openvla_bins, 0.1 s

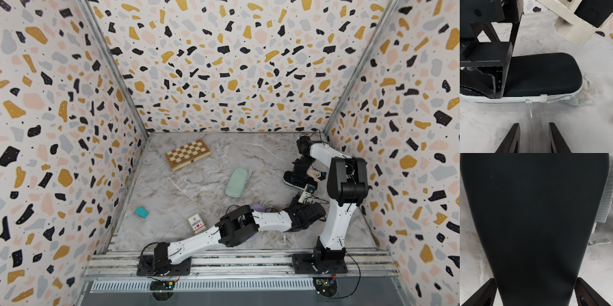R 341 127 980, -5 63 77, -37 71 -60, 77. L 352 208 924, 34 -42 84, 93 30 -22, 28. Camera 870, 1 -64 -77

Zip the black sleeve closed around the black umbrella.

128 128 128 128 128 128 98 128 128 128 128 128 128 75
